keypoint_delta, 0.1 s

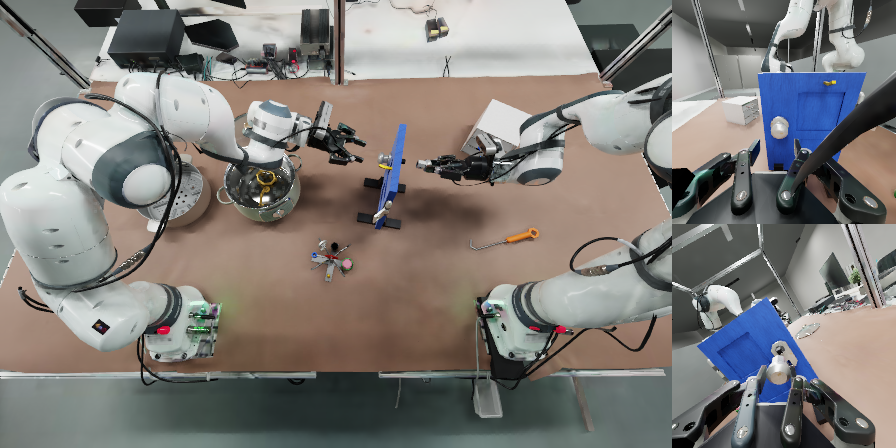R 291 747 473, -98 11 14, 17 51 84, 38. L 76 730 514, 94 28 -20, -20 0 -98, 56. Camera 935, -1 94 35, 100 1 0

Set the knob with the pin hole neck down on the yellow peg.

R500496499506520531493482467 L500500500499500495501500504
